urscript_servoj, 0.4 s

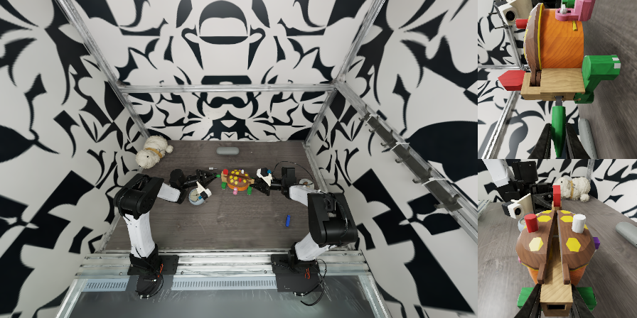R joints 1 95 42 9 -67 -41, 334 -136 124, 24 93 -26, 97 -25 0, 26. L joints -13 120 44 79 59 88, 384 65 117, 30 -95 -1, -1 1 -100, 13. Camera -54 -57 801, 63 -1 -78, -1 -100 1
servoj([0.0261, 1.6638, 0.7352, 0.1658, -1.1763, -0.7210]) # right
rq_move(183) # right
servoj([-0.2350, 2.0912, 0.7745, 1.3701, 1.0382, 1.5418]) # left
rq_move(219) # left

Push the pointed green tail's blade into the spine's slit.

servoj([0.0234, 1.6648, 0.7336, 0.1646, -1.1761, -0.7267]) # right
rq_move(255) # right
servoj([-0.2380, 2.1234, 0.8051, 1.4168, 1.1017, 1.5052]) # left
rq_move(255) # left
